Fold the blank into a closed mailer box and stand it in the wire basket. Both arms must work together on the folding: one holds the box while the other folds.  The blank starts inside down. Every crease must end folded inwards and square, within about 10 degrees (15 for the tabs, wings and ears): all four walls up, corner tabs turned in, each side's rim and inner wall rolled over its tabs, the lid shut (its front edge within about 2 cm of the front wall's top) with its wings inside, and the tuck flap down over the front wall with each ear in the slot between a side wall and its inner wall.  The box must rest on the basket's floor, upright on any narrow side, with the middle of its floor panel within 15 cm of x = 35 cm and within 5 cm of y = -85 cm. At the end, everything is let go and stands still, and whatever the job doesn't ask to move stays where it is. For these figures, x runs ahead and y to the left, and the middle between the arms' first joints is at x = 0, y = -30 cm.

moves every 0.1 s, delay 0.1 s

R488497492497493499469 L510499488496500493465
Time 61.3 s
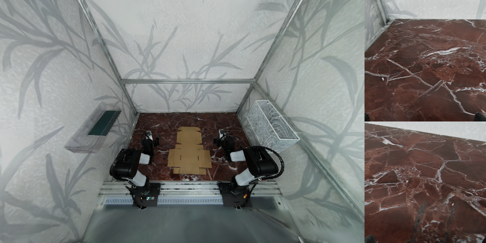C550 R577705374494541591599489511091 L427702371477533591597508522092

R476495484495486497469 L519497477493501486465
R476493485495486497484 L518496477493500487482
R470494481494482496500 L520501473490500484500
R467500477491479495500 L522513467485499482500
R472501481492482496500 L518513472486499485500
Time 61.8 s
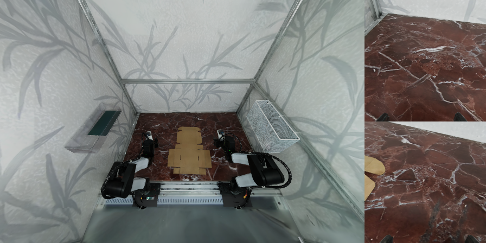C550 R569702369482546587596487527061 L435698364484541590598494520057

R469497480492480496500 L519509470486499483500
R466495479492479495500 L520510467484499481500
R471494483494482496500 L519505474488499484500
R469492481494480496500 L521499473489499483500
R468495478492479496500 L523500470487499481500
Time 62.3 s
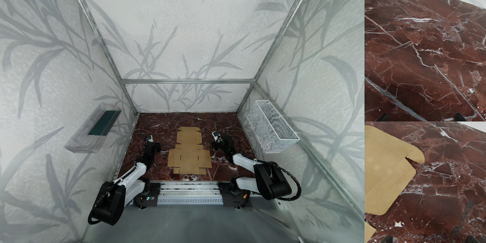C550 R559701362467554577587486547061 L442699353494555584595478521057

R472495481493482496500 L519498476489499484500
R469494479493480496500 L520495474489498483500
R468497476492479496500 L523497470487498482500
R473497480494482497500 L520496474490499485500
R471499478494481497500 L520499473490498483500
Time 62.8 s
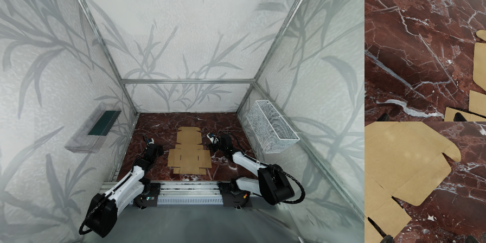C550 R548700355453563562573488567061 L452698342509564576589461523057

R469501477494479497500 L521504470488498481500
R472499481495482498500 L519503475490498484500
R470502480494481497500 L520503473489498483500
R469506477492479496500 L522506470488498482500
R473505479493482497500 L518504475490498485500
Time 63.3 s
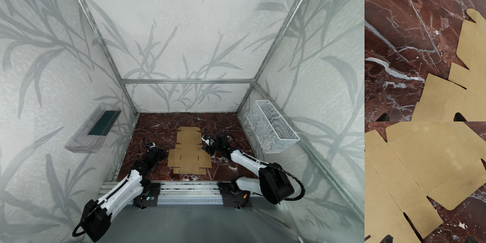C550 R537701348444570545555491583061 L461700331524570567579446528057

R472505478493481497500 L519505473490497483500
R470505475492479497500 L520510469488497482500
R474504479493482498500 L517511473489498485500
R474504478493482498500 L515511473488497485500
R476504478493482498500 L515509476489497486500
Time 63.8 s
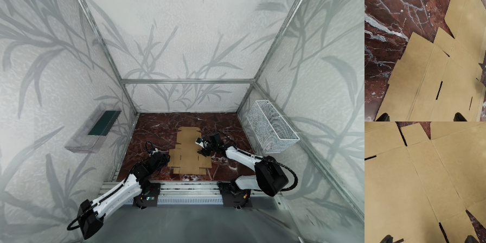C550 R529703342440574530539495592061 L468701322538570560568435534057

R474504478493482497500 L517508475490498486500
R481502483495486499500 L510507483492497490500
R489500487496491500500 L507506487493496491500
R495500491497494500500 L506505488494496492500
R495499493497495500500 L507504487495498493500
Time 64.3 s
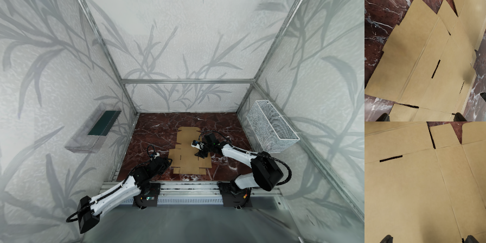C550 R523705337439577518527499596061 L474703315548570553558429540057

R494498494498495501500 L506503490496498494500
R493498494498495501500 L504502494497497495500
R494499494498496501500 L503502495497497495500
R496500496498497500500 L504501495498497495500
R497500497 L504500496498497495500
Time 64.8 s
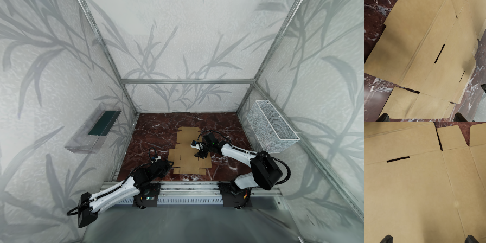C550 R522704336439578514523500597061 L477705310553570548554428544057

R498500498 L504499497499497495500
R498499498 L501499501500497497500
R499500498 L500498502501497498500
R499500499 L499498503501497499500
R499500499 L499498503502498499500
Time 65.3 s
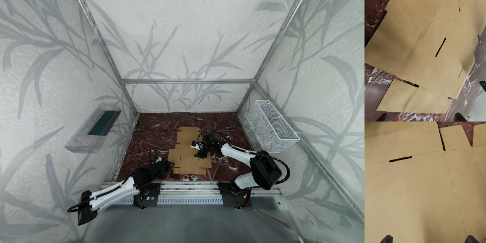C550 R521704336438578513522501597061 L478705309555569547551428546057

L499498503
L499498503
L499499502
hold
hold
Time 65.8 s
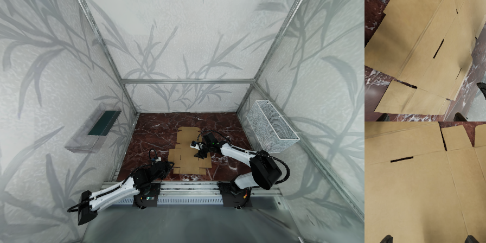C550 R521704336438578513522501598061 L477705309555568549550427546057

hold
hold
hold
R499509501 L502511505
R498516502 L504520509499499500500
R498521502 L506526510
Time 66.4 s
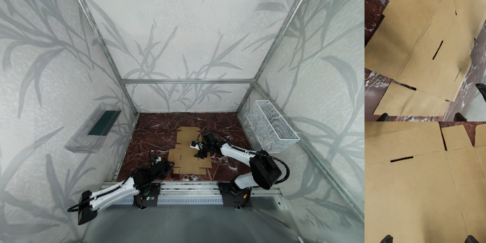C550 R521706336439578513522501598061 L477710311552569550550428547057

R499517500 L507515507
R500517499 L509503505502503497500
R499516500 L509496504503503496500
R500518500 L505500502502502497500
R501518499 L502504501
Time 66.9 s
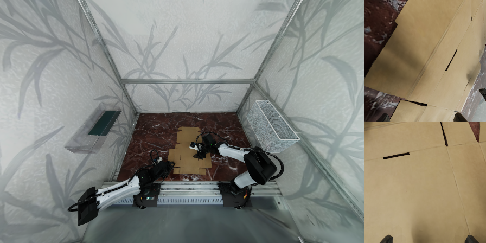C550 R520711337438578512521501598061 L479712312553568551549426547057

R501515500 L501505500
R500511500 L502503500
R501508499 L502505500
R502507498 L501508500
R503506497 L500510499
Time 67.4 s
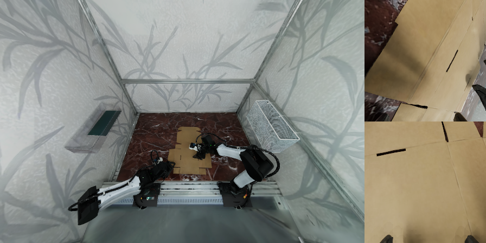C550 R519714337438577513521501598061 L479714312554567551549426547057

R503507496 L501507500
R503507496 L501503500
R503506497 L500503499
R501503499 L499504499
L499504499
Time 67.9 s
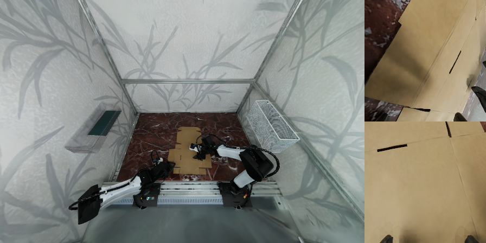C550 R520715336438578513521501598061 L479715313554567551548425546057

L499504499
L499504498
L499504498
L498503498
L498503498
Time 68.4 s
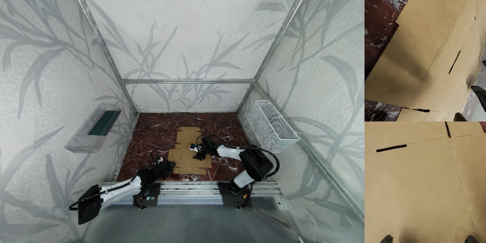C550 R520715337438577513521501598061 L480715313555566551548425545057

L498504498
L498503498
L498503498
L498503498
L498503498
L498503498
L498503498
L498503498
L498503498
L498503498
L499502499
L499502499
R501504500 L499502501
R501508500 L500502503
R500511500 L501502505
R499511502 L501503506
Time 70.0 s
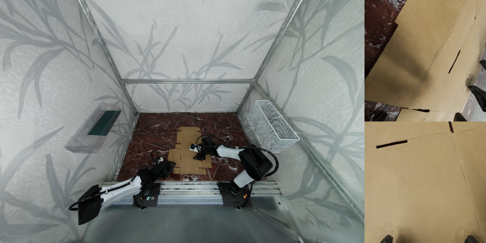C550 R521718336439578512522503598061 L480715313555566551548425546057

R498510503 L503502509
R498512503 L503502511
R499510502 L503502511
R501509500 L502502510
R503509498 L501501508
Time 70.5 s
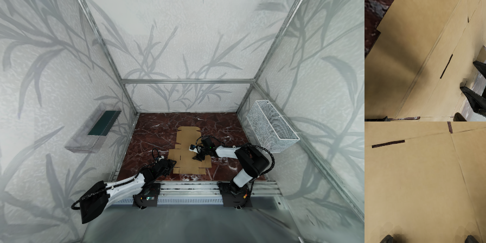C550 R519720337436576514521500598061 L481715317555567550548425546057

R504509497 L501501509
R505509497498500497500 L499502509
R505509496498500497500 L499502511
R506509496498500497500 L499502510
R506508496498500497500 L498501510
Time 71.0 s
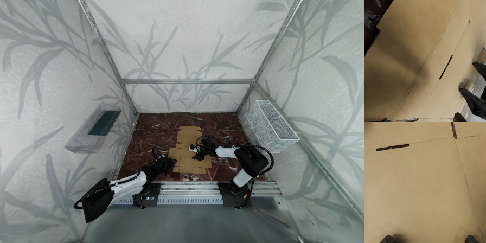C550 R518720338436575515522500598061 L482715319556567549549426547056

R506508495498500497500 L498501511
R506508495498500497500 L498501510
R506509495498500496500 L498501508502499502500
R506509494497499496500 L498501506502499502500
R506509494497499496500 L497501505502499502500
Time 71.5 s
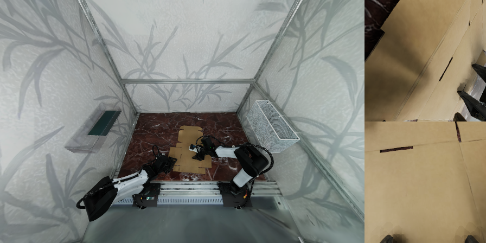C550 R518720338435575515522499598061 L482715321556568548549426547056

R506508494497500496500 L497501505
R506508494497500496500 L497501505
R506508494497499496500 L497501506
R506509494497500496500 L497501505
R506508494497500496500 L497501505
R506508494497500496500 L498496506502498502500
R506508494497499496500 L499491506502498502500
R506508494497499496500 L502484505
R506508494497500496500 L504479504
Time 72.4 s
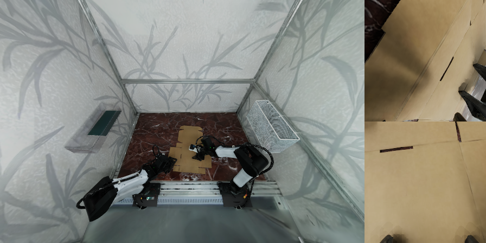C550 R518720338435575515522499598061 L481715320554570547551428548056

R506508494497500496500 L505480506503498500500
R506508494497500496500 L507480509504498498500
R506508494497499496500 L508480512506498496500
R506508494497500496500 L509478514507498495500
R506508494497500496500 L510478514507498494500
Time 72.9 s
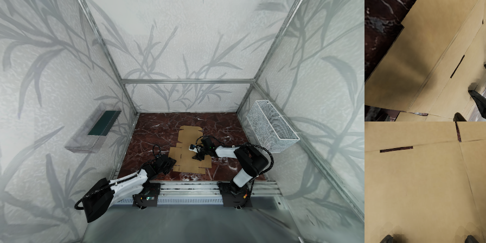C550 R518720338435575515522499598061 L480716318550574544555433550056

R506508494497500496500 L510478514507498494500
R506509494497499496500 L510479513507498494500
R506509494497499496500 L508483511506498494500
R506508494497500496500 L506488507505499496500
R506508494497500496500 L504493504503500497500
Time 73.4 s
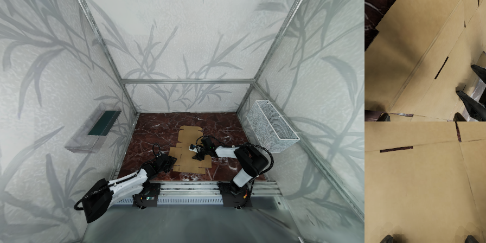C550 R518720338436575515522499598061 L482711321552570549551429548056

R506508494497500496500 L503497502
R506508494497500496500 L502498501
R506508494497499496500
R506508494497500496500
R506508494497499496500
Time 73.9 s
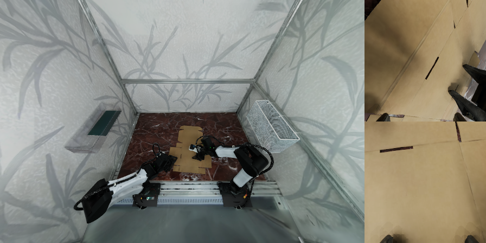C550 R518720338435575515522499598061 L483710322554568549550427547056

R506508494497500496500
R506508494497500496500
R506508494497499496500
R506508494497500496500
R506508494497500496500
R506508494497500496500
R506508494497500496500
R506508494497500496500
R506508494497499496500 L499497485
R506508494497500496500 L498494473
R506508494497500496500 L496492467
R506508494497500496500 L489501478498495503500
R506508494497500496500 L484508484496493506500
R506508495497500496500 L484509486497492506500
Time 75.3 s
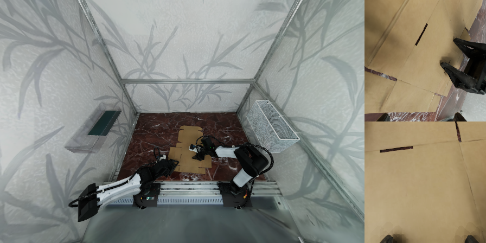C550 R518720338435575515522499598061 L485705312559565547550424543057

R506508495497500496500 L487503486499494504500
R506508494497500496500 L489500489500494503500
R506508494497499496500 L489500494500493503500
R506508494497499496500 L489502496500493503500
R506508494497500496500 L490501496500494503500
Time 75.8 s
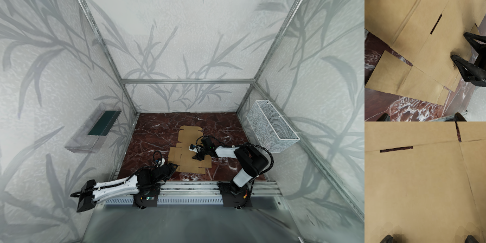C550 R518720338435575515522499598061 L484705305557567547551426544057

R506508494497500496500 L491500496500494502500
R506508494497500496500 L492499496501495502500
R506508494497499496500 L492500498501495501500
R506508494497499496500 L492500502501495501500
R506508494497500496500 L492500504501495501500
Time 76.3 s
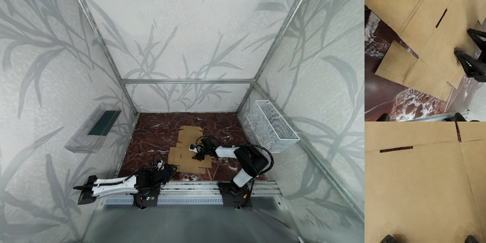C550 R518720338435575515522499598061 L483705302556568547551427545057

R506508494497500496500 L493501504501496501500
R506508494497499496500 L494500504501496501500
R506508494497499496500 L495500504501496501500
R506508494497500496500 L496500503501497501500
R506508494497500496500 L497500502
